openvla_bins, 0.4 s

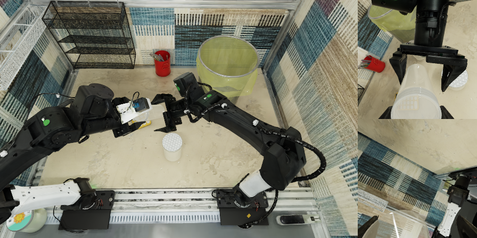R -89 -6 713, -83 27 48, 25 96 -10, 93. L -128 -15 613, 54 -14 83, 34 94 -6, 55. Camera 842, 1 -52 -85

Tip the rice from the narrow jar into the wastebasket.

130 128 127 129 127 128 254 129 129 127 129 129 129 39
